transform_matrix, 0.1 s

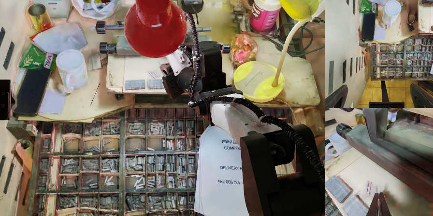R 465 -60 149, 68 56 -48, 64 -77 1, 2. L 273 271 310, 45 0 -89, 0 -100 0, 94. Camera -36 -48 824, 49 -1 -87, -1 -100 0
right matrix: 0.357 0.640 0.680 0.465 0.314 -0.768 0.558 -0.060 0.880 0.014 -0.476 0.149; gripper: 0.002
left matrix: 0.891 -0.003 0.454 0.273 -0.004 -1.000 0.001 0.271 0.454 -0.003 -0.891 0.310; gripper: 0.094

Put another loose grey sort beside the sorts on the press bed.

right matrix: 0.383 0.642 0.664 0.462 0.315 -0.767 0.559 -0.058 0.868 -0.005 -0.496 0.139; gripper: 0.000
left matrix: 0.891 -0.003 0.455 0.273 -0.004 -1.000 0.001 0.271 0.455 -0.003 -0.891 0.310
